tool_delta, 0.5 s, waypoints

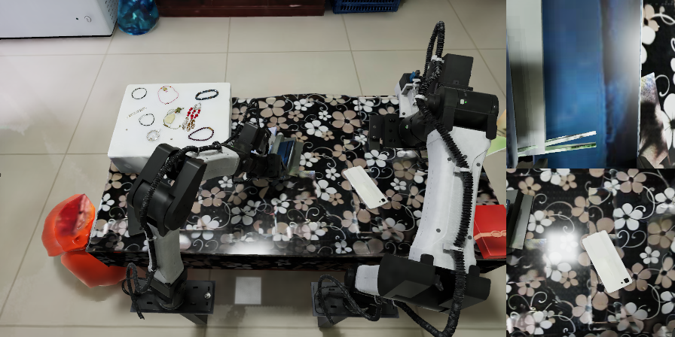R 290 538 415, 1 87 49, 100 1 -4, 94. L 56 809 502, 60 76 26, 80 -54 -26, 52. Camera 852, -2 84 54, 100 2 0

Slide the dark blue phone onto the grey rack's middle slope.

R500500500 L491487499507497494459
